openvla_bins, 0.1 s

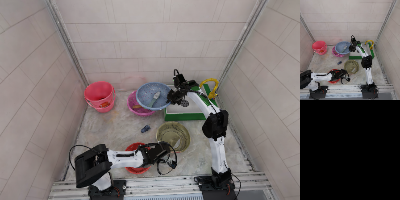R 127 15 951, -44 40 80, -79 -61 -13, 12. L 81 308 842, 42 8 91, 49 -86 -15, 40. Camera 909, 1 -65 -76

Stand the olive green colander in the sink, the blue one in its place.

128 128 128 128 128 128 0 128 128 129 128 128 128 109
